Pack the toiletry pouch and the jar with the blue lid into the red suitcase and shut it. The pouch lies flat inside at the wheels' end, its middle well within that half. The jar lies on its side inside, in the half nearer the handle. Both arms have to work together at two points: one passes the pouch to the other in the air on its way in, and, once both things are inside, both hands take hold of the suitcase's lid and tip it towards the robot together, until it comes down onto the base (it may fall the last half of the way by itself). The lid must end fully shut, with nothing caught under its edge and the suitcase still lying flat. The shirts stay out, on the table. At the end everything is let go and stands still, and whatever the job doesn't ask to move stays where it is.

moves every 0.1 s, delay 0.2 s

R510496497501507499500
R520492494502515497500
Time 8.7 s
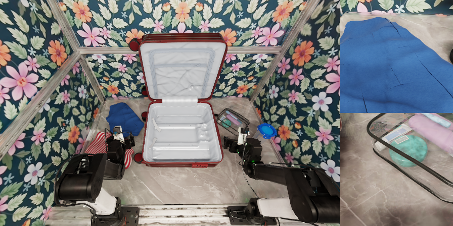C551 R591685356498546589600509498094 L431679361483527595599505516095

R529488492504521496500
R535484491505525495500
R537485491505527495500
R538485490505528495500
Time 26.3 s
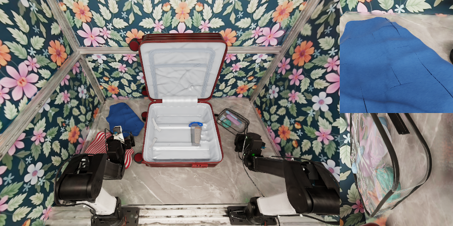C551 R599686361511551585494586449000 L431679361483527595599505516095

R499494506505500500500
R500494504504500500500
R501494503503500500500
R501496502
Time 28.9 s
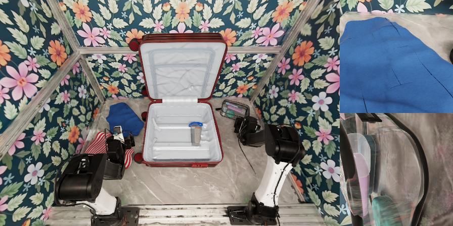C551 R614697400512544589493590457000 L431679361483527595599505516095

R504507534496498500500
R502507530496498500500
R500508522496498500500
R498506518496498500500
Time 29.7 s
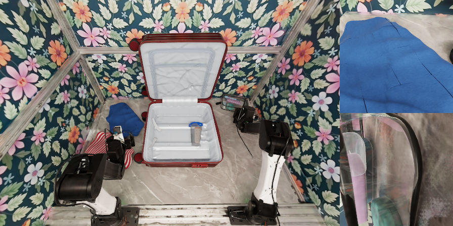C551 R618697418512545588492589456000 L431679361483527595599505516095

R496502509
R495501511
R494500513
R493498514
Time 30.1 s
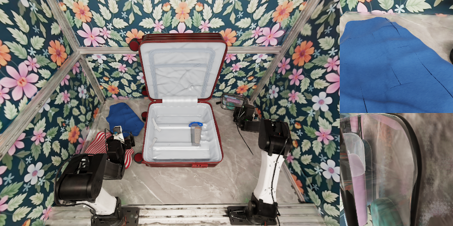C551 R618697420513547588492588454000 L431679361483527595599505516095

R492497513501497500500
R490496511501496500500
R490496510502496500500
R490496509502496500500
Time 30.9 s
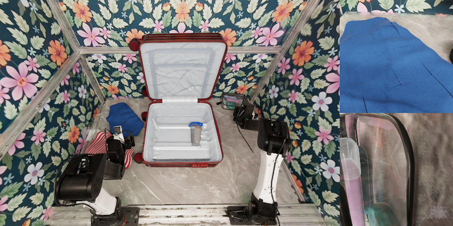C551 R619698422514549586492587452000 L431679361483527595599505516095

R490495508502496500500
R493495508502496500500
R496495508502496500500
R497495508502496500500
R500495508502496500500
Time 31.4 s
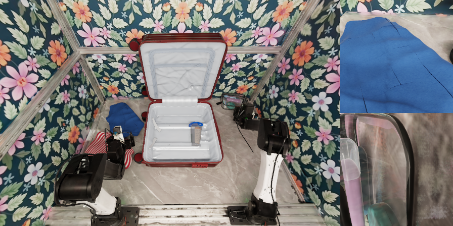C551 R619698422514549586492587452000 L431679361483527595599505516095

R503495508503496500500
R503494507503496500500
R501494507503497500500
R499494506503497500500
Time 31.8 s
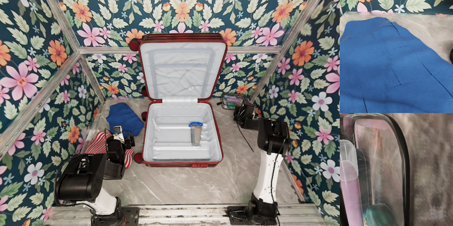C551 R620698423514549586492587451000 L431679361483527595599505516095

R499494506503497500500
R500494506503497500500
R499494506503497500500
R498494506502497500500
R499494505502498500500
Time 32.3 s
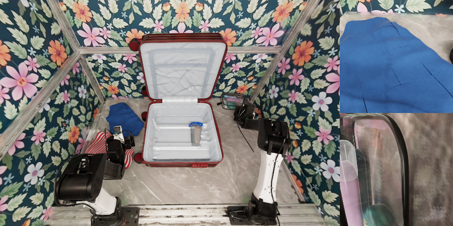C551 R621698423513549586492587452000 L431679361483527595599505516095

R499494504
R498494503
R498494503
R498494503
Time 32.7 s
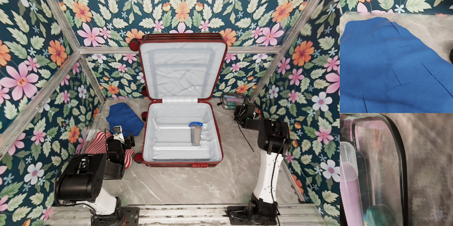C551 R621698423513549586492587452000 L431679361483527595599505516095

R498494502
R498494502
R498495502
R499495502
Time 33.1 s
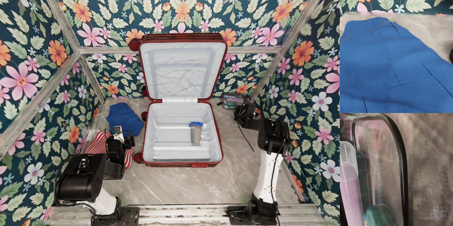C551 R621698424512549586493587452000 L431679361483527595599505516095

R499495502
R499495502
R499495502
R499495502
R500495502
R500495502
R499495502
R500496502
R500496502
R500496501
R500496501
R500497503
R500499503503500499514
R501501502504500499510
R501500503505500499517
R500498503506500499509
R500497501507500499517
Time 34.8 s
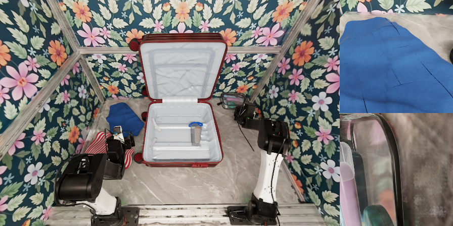C551 R621698424512549586493587452012 L431679361483527595599505516095

R500497500508500499513
R499496499509500499520
R497497500509500499515
R497497500509500499521
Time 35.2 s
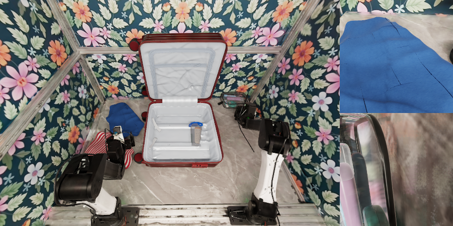C551 R622697423512546588494589454026 L431679361483527595599505516095

R495498501509500500515
R494498502509499500520
R492500503508499499514
R491500503508499499519
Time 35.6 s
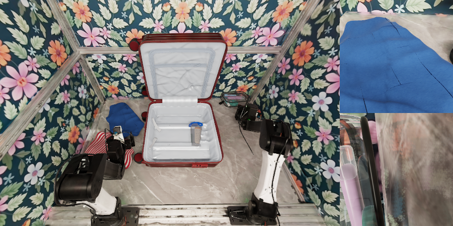C551 R623694423514540591494592460048 L431679361483527595599505516095

R491501503508499499514
R491502504508499499516
R491503505508498500510
R490503506508498500512
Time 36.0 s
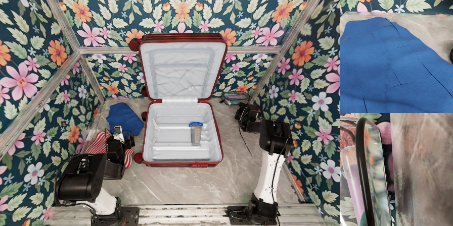C551 R623691423514534593495594467070 L431679361483527595599505516095

R490503506508498500508
R490502507508498499500
R491507505506498500500
R497518500502501501493
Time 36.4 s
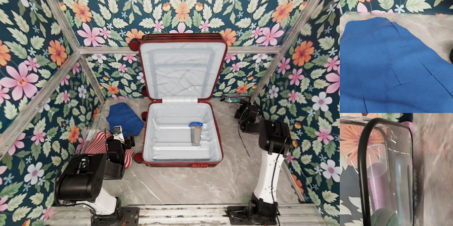C551 R622686426514521597497598479083 L431679361483527595599505516095

R506519501501503501493
R510514504502504501489
R509508505504504501492
R509506503505504500488
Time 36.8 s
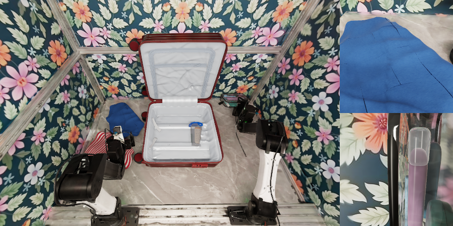C551 R619684429510513599499599487076 L431679361483527595599505516095

R508505502506504500492
R508507500503504501495
R508510498501504501500
R508512497499504502500
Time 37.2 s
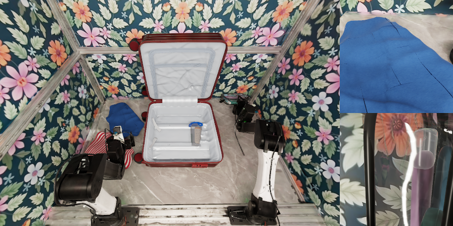C551 R619682431510505599500600495063 L431679361483527595599505516095

R509515499498504502500
R500500500500500500500
R500500500
R501503499
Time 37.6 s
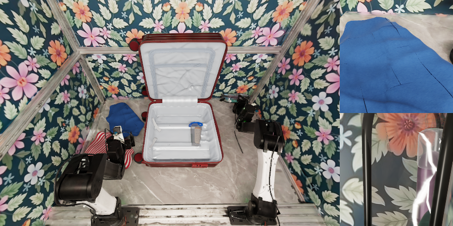C551 R619679432510502599500600498063 L431679361483527595599505516095

R502505498
R502506497
R503508497
R503508497
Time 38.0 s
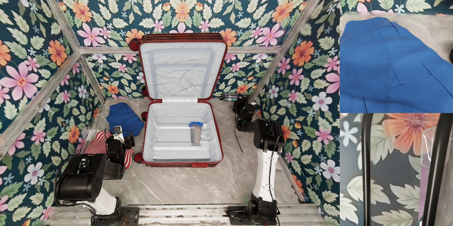C551 R618678433509500600501600500063 L431679361483527595599505516095

R503508497
R503508497
R503508497
R503508497
R503508497
R502507497
R502507498
R502504498
R502502499
R502502499
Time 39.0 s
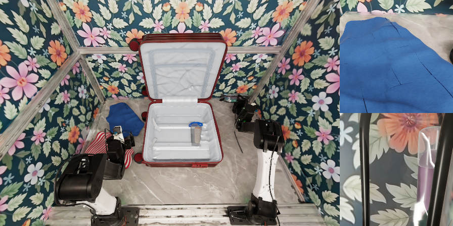C551 R618679432509502600500600498062 L431679361483527595599505516095

R502500500
R502499500
R502499500
R502498500
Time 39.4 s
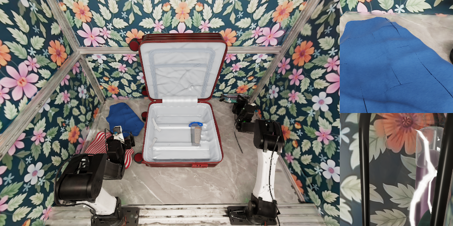C551 R618680432509503600500600497062 L431679361483527595599505516095

R502497500
R501497500
R501497500
R501497500
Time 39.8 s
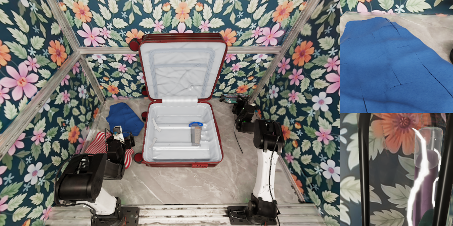C551 R618681432509503599500600497062 L431679361483527595599505516095

R501496500
R501496500
R501497500
R501497500
R500497500
R500489495501502501532
R500481489501503501532
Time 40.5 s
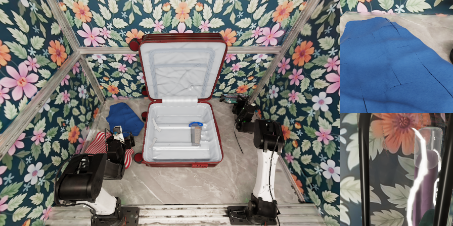C551 R618681432509504599500600496062 L431679361483527595599505516095

R501477489502503501517
R500476494504502501500
R499485498503501501500
R499497499
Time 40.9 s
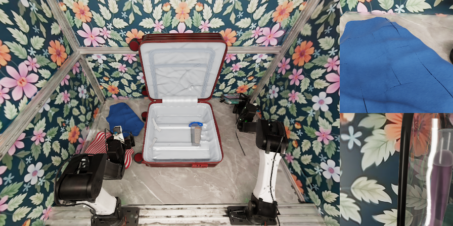C551 R619675429512503599500600497094 L431679361483527595599505516095

R498503502498500502500
R498505504496500502500
R498507507492500503500
R498508510488500503500
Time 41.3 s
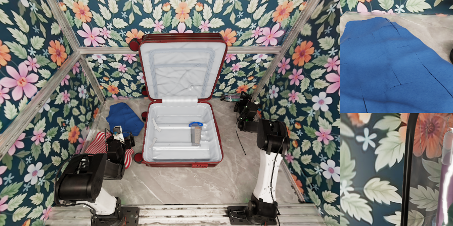C551 R619672429513502599500600498094 L431679361483527595599505516095

R498508513486500503500
R498508513485499503500
R497512513484499503500
R497515512484499503500
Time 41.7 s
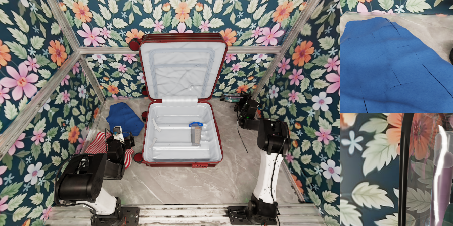C551 R620674431513512598499599488094 L431679361483527595599505516095

R496518511483499503486
R496520510484499503486
R495519508487499502492
R495521507489499502479
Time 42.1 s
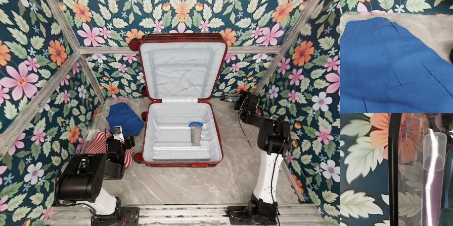C551 R620675434513526596496597474085 L431679361483527595599505516095

R495525506489499502479
R495527506489499502489
R495529506489499502500
R495534506489499502500
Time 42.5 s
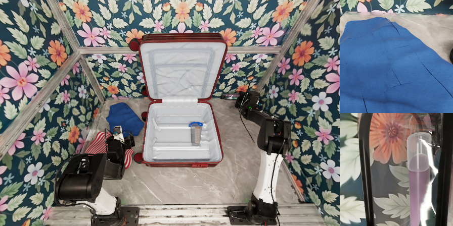C551 R620675435513535593495594465061 L431679361483527595599505516095

R496539504489499502460
R497542502490500502460
R496542500491500502474
R496547499490500502493
